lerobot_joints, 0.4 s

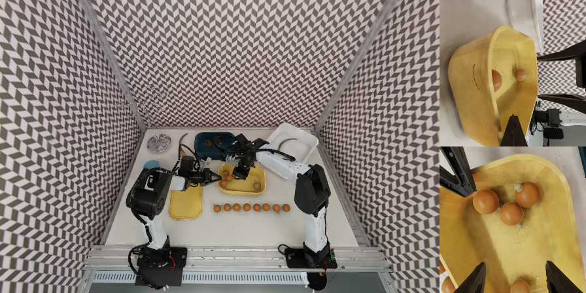R joints 37 118 102 -61 -7 -32, 350 -21 100, 9 22 -97, 93 -36 1, 58. L joints -13 106 43 24 60 -41, 336 74 76, 16 -93 -32, -17 -34 92, 0. Camera -111 64 882, 63 1 -78, 1 -100 0
{"right_j1.pos": 36.7, "right_j2.pos": 118.2, "right_j3.pos": 102.1, "right_j4.pos": -61.1, "right_j5.pos": -6.7, "right_j6.pos": -31.8, "right_grip.pos": 61, "left_j1.pos": -13.4, "left_j2.pos": 106.5, "left_j3.pos": 43.3, "left_j4.pos": 24.2, "left_j5.pos": 60.4, "left_j6.pos": -41.0, "left_grip.pos": 0}

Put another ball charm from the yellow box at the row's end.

{"right_j1.pos": 37.3, "right_j2.pos": 121.8, "right_j3.pos": 106.8, "right_j4.pos": -61.2, "right_j5.pos": -7.9, "right_j6.pos": -31.4, "right_grip.pos": 61, "left_j1.pos": -13.4, "left_j2.pos": 106.8, "left_j3.pos": 43.2, "left_j4.pos": 21.5, "left_j5.pos": 59.5, "left_j6.pos": -40.1, "left_grip.pos": 0}
